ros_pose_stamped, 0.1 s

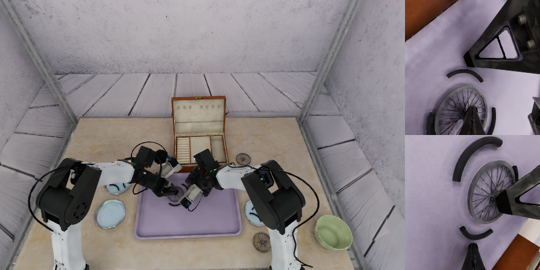R 360 -18 15, 29 50 -82, 41 71 57, 0. L 328 41 24, -1 -72 -69, -70 -49 52, 0. Camera -120 -51 869, 66 -2 -75, -1 -100 1
right_pose: {position: {x: 0.3600, y: -0.0178, z: 0.0150}, orientation: {x: 0.248, y: 0.921, z: 0.291, w: 0.077}}
right_gripper: {position: 0.0000}
left_pose: {position: {x: 0.3284, y: 0.0412, z: 0.0240}, orientation: {x: 0.851, y: -0.349, z: 0.143, w: 0.364}}
left_gripper: {position: 0.0000}

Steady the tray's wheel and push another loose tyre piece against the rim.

right_pose: {position: {x: 0.3574, y: -0.0078, z: 0.0188}, orientation: {x: 0.247, y: 0.920, z: 0.292, w: 0.080}}
left_pose: {position: {x: 0.3236, y: 0.0555, z: 0.0039}, orientation: {x: 0.871, y: -0.342, z: 0.118, w: 0.334}}
